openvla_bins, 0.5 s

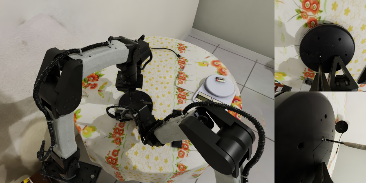R 19 61 804, -7 -39 92, -2 -92 -40, 0. L -29 8 764, 2 59 81, 100 5 -6, 5. Camera 712, 0 -62 -78

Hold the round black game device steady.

129 128 128 128 128 128 0 128 126 126 128 128 128 0
